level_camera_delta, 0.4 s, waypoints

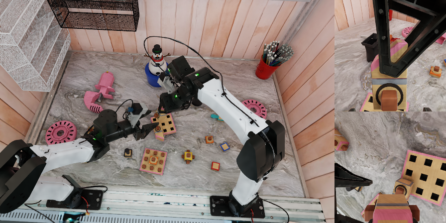R 1 668 397, -48 87 8, 80 40 44, 31. L -44 696 372, 85 21 48, 50 -3 -87, 57. Camera 853, 2 86 50, 100 -2 0

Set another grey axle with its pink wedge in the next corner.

R500500500500500500488 L524504512500500499499
